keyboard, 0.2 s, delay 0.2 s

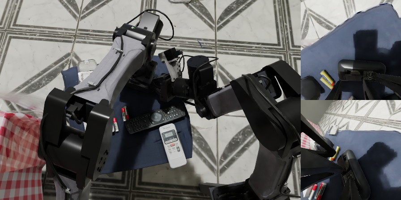R 0 699 286, -85 43 32, 53 63 57, 0. L -44 675 298, -9 99 13, 94 12 -31, 36. Camera 716, 0 95 31, 100 0 0

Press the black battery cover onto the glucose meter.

L> z5
